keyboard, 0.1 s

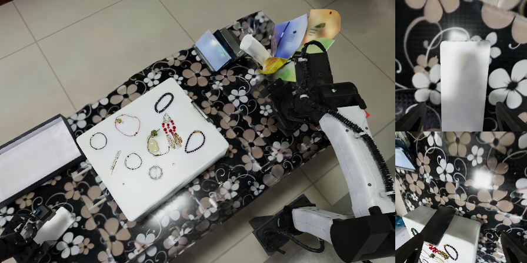R 213 652 301, -26 91 32, 56 41 -72, 94. L -446 799 -32, 16 96 23, 79 1 -61, 84. Camera 837, 1 94 34, 100 -1 0

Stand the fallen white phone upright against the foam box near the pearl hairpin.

R> x1 L> d4 r1 w5 k2 j1
